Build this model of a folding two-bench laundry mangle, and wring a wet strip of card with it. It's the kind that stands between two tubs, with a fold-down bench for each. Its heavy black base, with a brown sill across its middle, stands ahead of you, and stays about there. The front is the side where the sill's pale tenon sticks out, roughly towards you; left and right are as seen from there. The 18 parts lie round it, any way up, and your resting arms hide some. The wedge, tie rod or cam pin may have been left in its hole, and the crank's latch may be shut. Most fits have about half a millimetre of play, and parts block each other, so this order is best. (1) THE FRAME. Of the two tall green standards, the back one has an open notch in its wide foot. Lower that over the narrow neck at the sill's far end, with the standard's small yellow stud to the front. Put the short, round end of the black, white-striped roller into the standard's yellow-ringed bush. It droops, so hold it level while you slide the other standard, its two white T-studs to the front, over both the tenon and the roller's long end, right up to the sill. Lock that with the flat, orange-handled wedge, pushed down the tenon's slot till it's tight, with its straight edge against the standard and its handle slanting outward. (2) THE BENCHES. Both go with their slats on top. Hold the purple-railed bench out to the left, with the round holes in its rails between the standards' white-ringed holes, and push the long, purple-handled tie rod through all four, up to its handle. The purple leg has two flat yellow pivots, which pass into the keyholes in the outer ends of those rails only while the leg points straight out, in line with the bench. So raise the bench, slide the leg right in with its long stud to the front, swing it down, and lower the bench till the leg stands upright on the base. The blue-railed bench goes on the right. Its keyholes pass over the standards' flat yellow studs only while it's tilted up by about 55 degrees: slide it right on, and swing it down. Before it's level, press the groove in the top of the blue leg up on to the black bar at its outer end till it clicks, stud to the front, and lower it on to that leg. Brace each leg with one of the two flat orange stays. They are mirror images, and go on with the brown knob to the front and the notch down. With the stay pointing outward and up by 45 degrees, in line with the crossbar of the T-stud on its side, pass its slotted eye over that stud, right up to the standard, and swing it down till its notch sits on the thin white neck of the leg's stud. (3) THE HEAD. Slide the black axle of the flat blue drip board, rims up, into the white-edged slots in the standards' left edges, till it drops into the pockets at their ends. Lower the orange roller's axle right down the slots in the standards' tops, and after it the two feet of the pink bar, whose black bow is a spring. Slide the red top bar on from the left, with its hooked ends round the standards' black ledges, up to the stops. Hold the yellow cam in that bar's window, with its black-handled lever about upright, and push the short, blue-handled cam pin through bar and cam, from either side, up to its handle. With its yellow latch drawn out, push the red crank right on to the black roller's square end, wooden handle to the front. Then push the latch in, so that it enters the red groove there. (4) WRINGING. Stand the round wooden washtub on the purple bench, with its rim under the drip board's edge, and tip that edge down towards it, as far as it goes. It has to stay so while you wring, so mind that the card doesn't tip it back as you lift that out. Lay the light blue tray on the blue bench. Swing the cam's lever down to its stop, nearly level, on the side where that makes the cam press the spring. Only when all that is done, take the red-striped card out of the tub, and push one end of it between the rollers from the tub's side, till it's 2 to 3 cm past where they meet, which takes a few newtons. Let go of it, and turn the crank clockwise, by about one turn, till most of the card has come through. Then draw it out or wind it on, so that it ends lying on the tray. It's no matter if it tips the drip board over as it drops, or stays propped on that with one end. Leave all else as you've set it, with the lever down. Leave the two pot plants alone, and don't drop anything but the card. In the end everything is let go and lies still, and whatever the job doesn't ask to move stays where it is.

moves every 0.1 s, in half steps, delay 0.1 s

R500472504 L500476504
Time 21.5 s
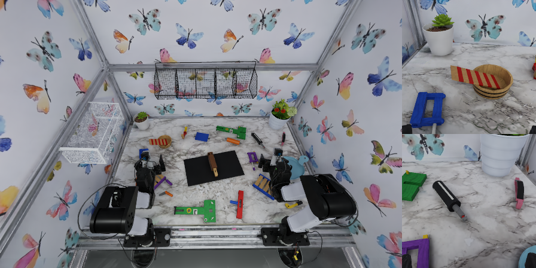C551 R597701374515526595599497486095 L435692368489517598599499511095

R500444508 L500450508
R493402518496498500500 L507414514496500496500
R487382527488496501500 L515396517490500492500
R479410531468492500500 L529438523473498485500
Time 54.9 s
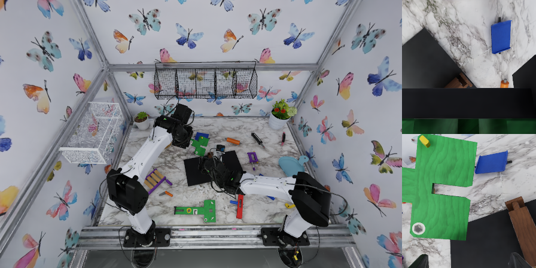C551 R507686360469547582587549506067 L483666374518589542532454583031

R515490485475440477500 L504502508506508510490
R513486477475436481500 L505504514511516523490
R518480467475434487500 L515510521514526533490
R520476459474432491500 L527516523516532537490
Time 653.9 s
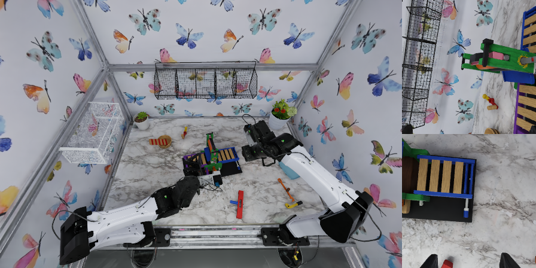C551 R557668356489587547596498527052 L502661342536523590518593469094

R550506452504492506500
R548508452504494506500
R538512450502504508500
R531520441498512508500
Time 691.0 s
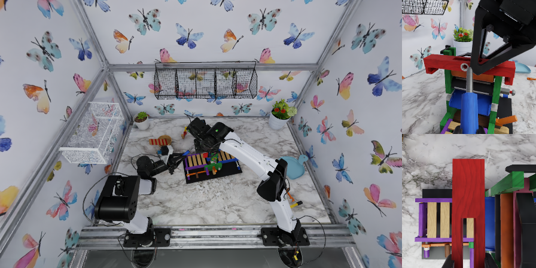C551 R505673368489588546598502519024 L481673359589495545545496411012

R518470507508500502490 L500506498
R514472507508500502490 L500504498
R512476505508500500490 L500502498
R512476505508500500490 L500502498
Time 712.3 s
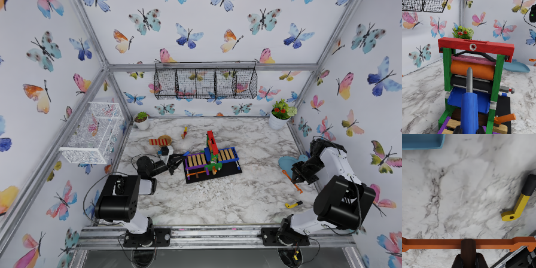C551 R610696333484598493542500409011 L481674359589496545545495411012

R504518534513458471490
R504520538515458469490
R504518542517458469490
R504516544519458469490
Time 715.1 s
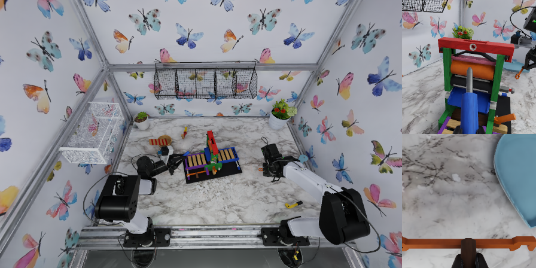C551 R596704351533587536594473479011 L481674359589496545545495411012

R500496508
R500498506
hold
hold
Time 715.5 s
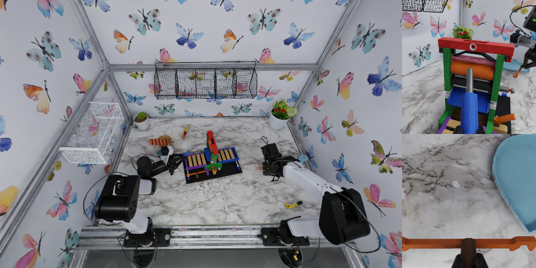C551 R596703352534586538594473478011 L481674359589496545545495411012

R484498505506490494490
R469496511511478486490
R457494514517470481490
R457492514519468477490
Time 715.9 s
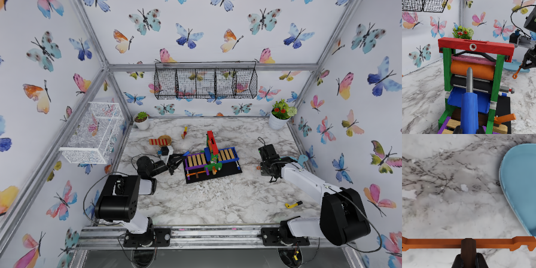C551 R592703353534584543594470484011 L481674359589496545545495411012

R459486514523470477490
R457482514527470477490
R457478512529470477490
R455476510529472477490
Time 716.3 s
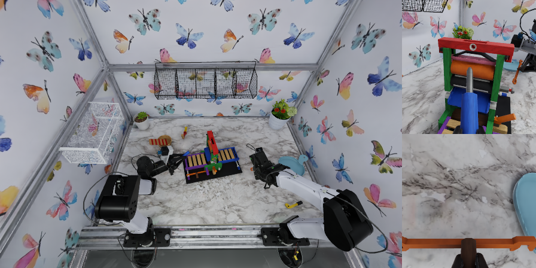C551 R584703354533575557592460499011 L481674359589496545545495411012

R454474508531472479490
R452472504531474479490
R452470498533474482490
R450466494535474482490
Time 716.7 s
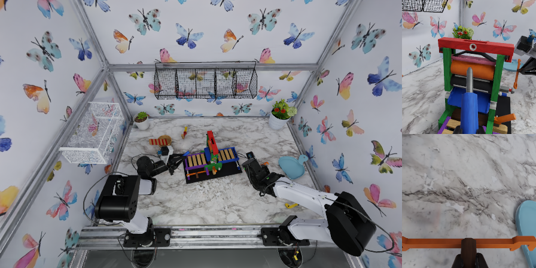C551 R575700354529563572586450509011 L481674359589496545545495411012

R453464488537476484490
R453462484537478486490
R453460478539478488490
R455458472541480490490
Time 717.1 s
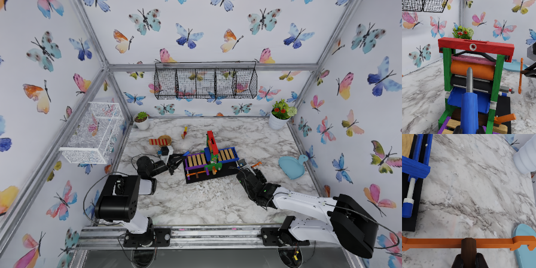C551 R566697351520548585579440515011 L481674359589496545545495411012

R456454464542480494490
R454448462544482498490
R441452471540480508490
R429460481535480516490
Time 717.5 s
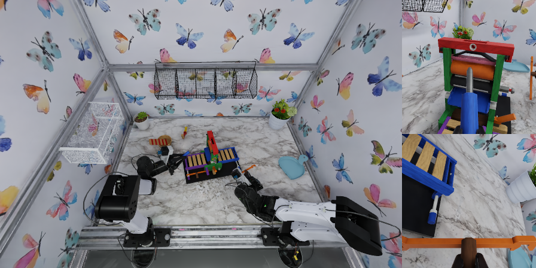C551 R557692344507531595573433516011 L481674359589496545545495411012

R432468491529482519490
R439498513520488511490
R450518536514496507490
R454532546508498502490
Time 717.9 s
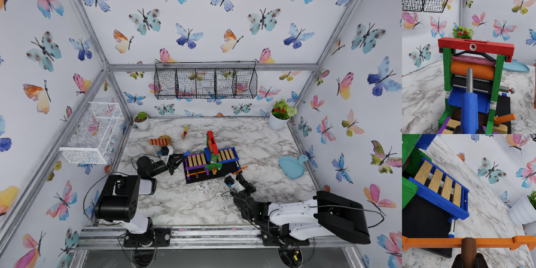C551 R547692343497520598572432516011 L481674359589496545545495411012

R462532550506498504490
R462518546506496510490
R466516542505496512490
R472516535504494510490
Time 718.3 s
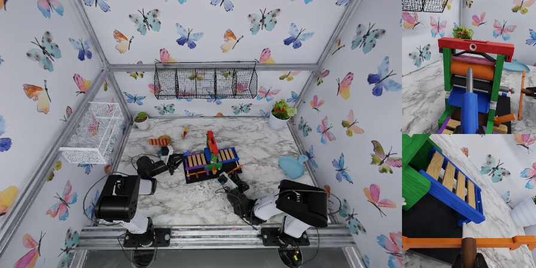C551 R544701349501519598568428514011 L481674359589496545545495411012

R475516529502494508490
R479508527502494508490
R479504527502494508490
R483502525502494506490
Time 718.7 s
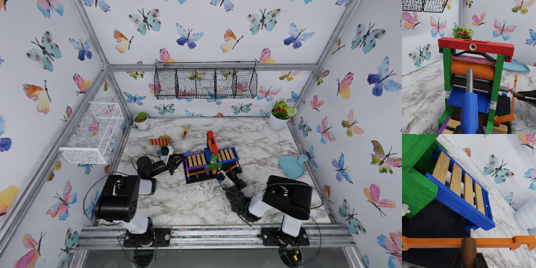C551 R542704353501519598569429513011 L481674359589496545545495411012

R485504523502494504490
R485506523500494504490
R485506523500496504490
R485504519500496504490
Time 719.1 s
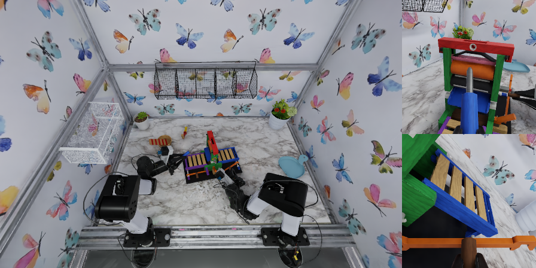C551 R542704356501519598569428513011 L481674359589496545545495411012

R487504513500494504490
R490504510500494504490
R490504508500494504490
R490504506500494504490
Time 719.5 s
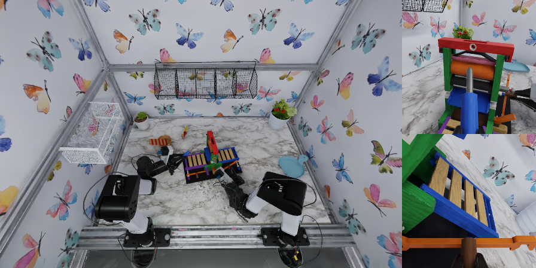C551 R541704358501518598569429513011 L481674359589496545545495411012

R492504506500496504490
R492502504
R494500504
R496500502
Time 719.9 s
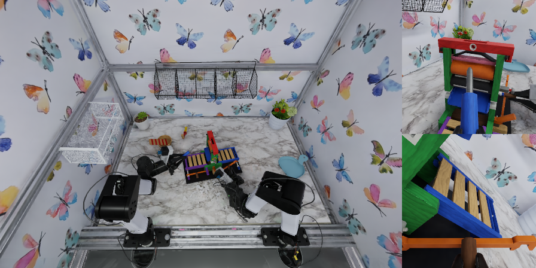C551 R540705358500519598569429514011 L481674359589496545545495411012

hold
hold
hold
hold
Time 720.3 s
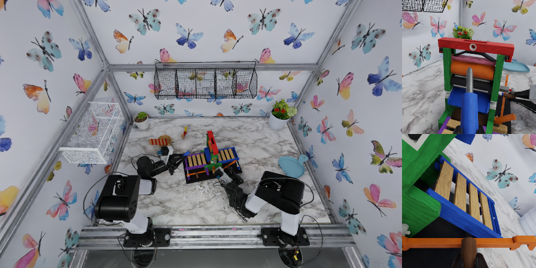C551 R540705358499518598570430514011 L481674359589496545545495411012

R502502502498500502490
R504504506
R502504504
hold
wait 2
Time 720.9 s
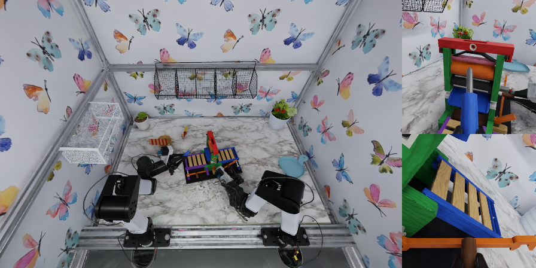C551 R540705359499519598571431514011 L481674359589496545545495411012

hold
R498502504
R498502510
R498502508
R500502506
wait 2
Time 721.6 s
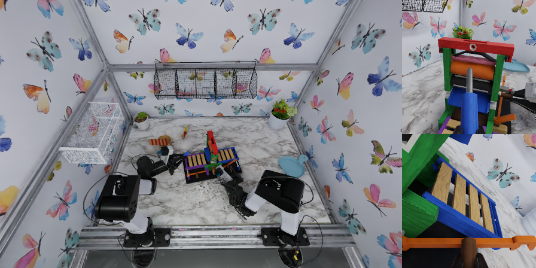C551 R540705360499519598571431514011 L481674359589496545545495411012

hold
R500498502500500500490
R502494502502502504490
R502492508
R499492512
R499492516
R499492518
R499492512
R500492508
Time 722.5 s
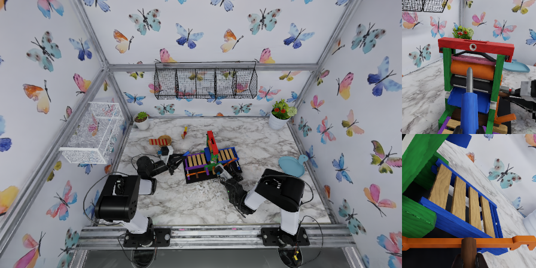C551 R539705362498520598571432515011 L481674359589496545545495411012

R500496504502500500490
R500500502502500498490
hold
hold
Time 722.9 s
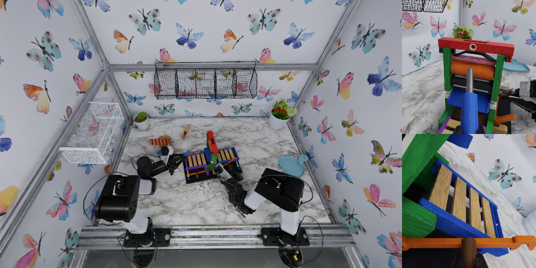C551 R539705362498520598571431515011 L481674359589496545545495411012

hold
hold
R504504500500500508490
R506508500499500516490
R508512500497500524490
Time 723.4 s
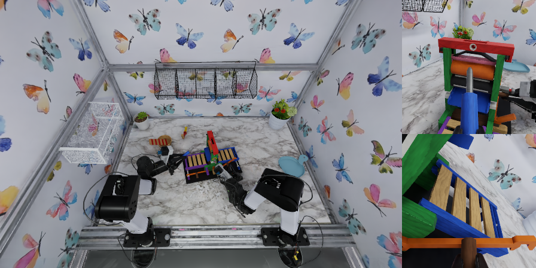C551 R539705363498519598571431515011 L481674359589496545545495411012

R512514501497500530490
R512516503494500534490
R512516503494500534490
R510518500494500534490
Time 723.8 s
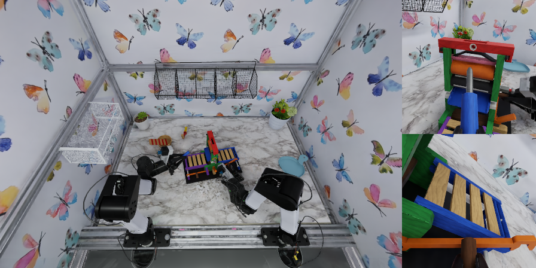C551 R540707363496521598578439516011 L481674359589496545545495411012

R510518500494500534490
R508518500494500536490
R508518500494500536490
R508518500494500534490
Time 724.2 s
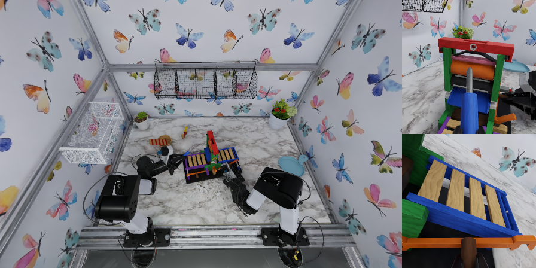C551 R541709363493523597587454517011 L481674359589496545545495411012

R508518500494500534490
R506518500492500534490
R506518500492500534490
R504518500492500534490
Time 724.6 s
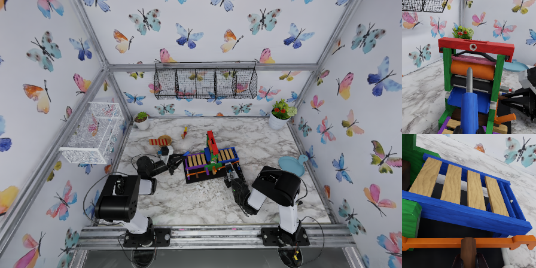C551 R542712363489524596593469518011 L481674359589496545545495411012

R504518500494500534490
R502516500495500530490
R502514500495500526490
R502510500495500520490
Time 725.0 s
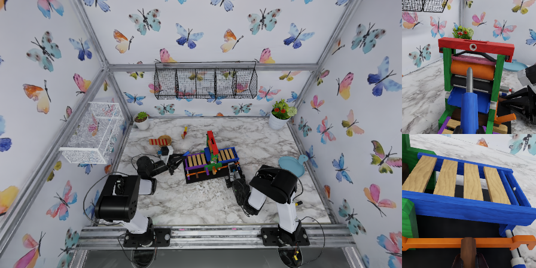C551 R542714363486525596597484519011 L481674359589496545545495411012

R502508500497498516490
R502506500497498512490
R502506500497500512490
R502506498498500510490
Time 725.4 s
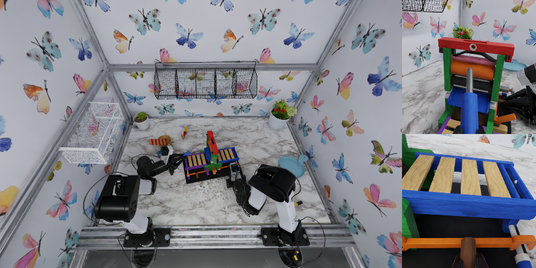C551 R542716363484526595598491519011 L481674359589496545545495411012

R500506498498500510490
R500506498500500510490
R500506498500500510490
R500506500500498510490
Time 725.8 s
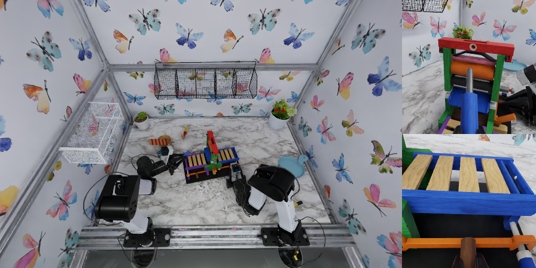C551 R542716363483526595598496519011 L481674359589496545545495411012

R500506500498498510490
R498506498496496508490
R496508496496496504490
R496512494496496502490
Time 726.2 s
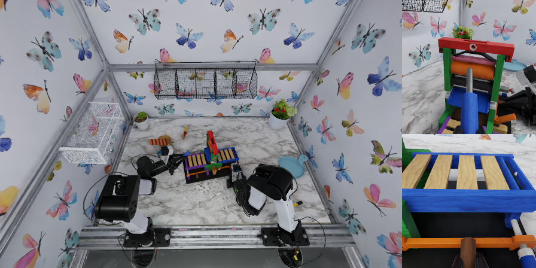C551 R542717363482526595598499519011 L481674359589496545545495411012

R494514492494494500490
R494514492496494500490
R494512492496494498490
R496508494498496498490
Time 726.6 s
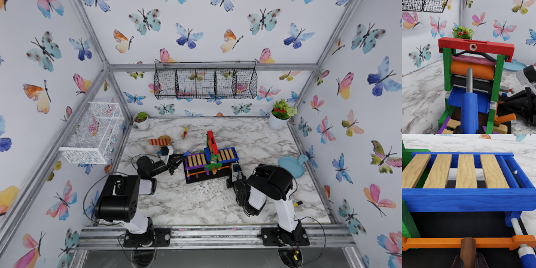C551 R542717363481526595598501519011 L481674359589496545545495411012

R500502498498498498490
R500504498
R498504498
R498504498
R498504498
R498504498
R498504498
R498504496
R498504498
R500502498500498500514
R500500498500500500514
R500500498500500500512
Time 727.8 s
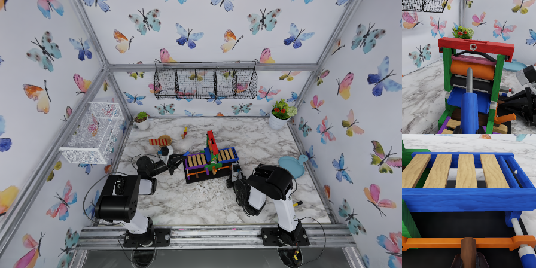C551 R542717363481526595598501520018 L481674359589496545545495411012

hold
R511494484500506500500
R517490471502508500500
R527500447491506488500
R529510429483504475500
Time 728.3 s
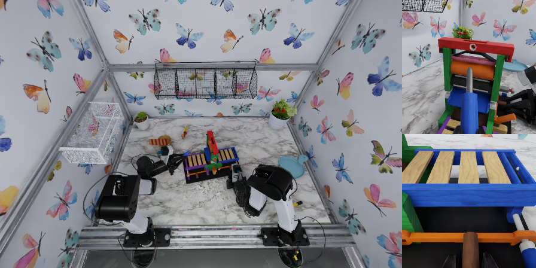C551 R542718361480527594598501520024 L481674359589496545545495411012

R522472451483504477500
R519436479489506481500
R534408502490510490500
R548406510486514491500
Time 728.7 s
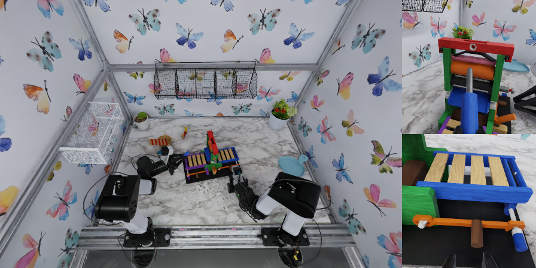C551 R542708354479532592597497523024 L481674359589496545545495411012

R571452519479520487515
R583496526471522483515
R569534517469516481508
R568546511467516482500
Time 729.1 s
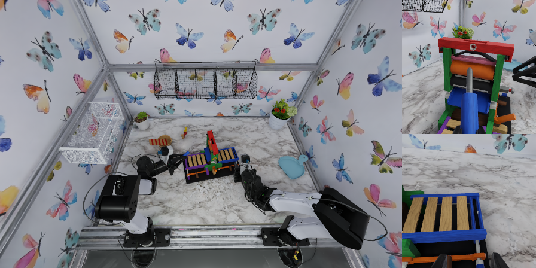C551 R551695360490536593599498512038 L481674359589496545545495411012

R567538513470516491500
R557522515478516495500
R563518513478518497500
R564520509476518499500
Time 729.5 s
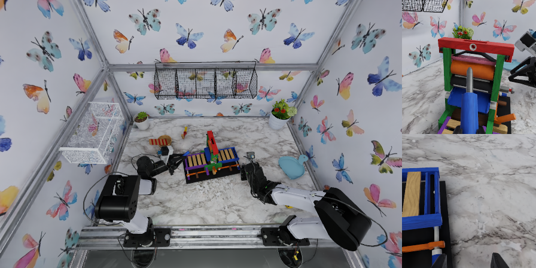C551 R563702362502551586600492503038 L481674359589496545545495411012

R554514507480516499500
R562516503478518501500
R566520497474520501500
R554516499480518501500
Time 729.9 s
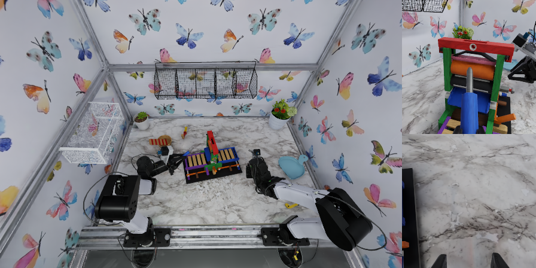C551 R573706363510561579599491494038 L481674359589496545545495411012

R560516491478520503500
R565522485474520505500
R553518486478518503500
R557516483476520505500
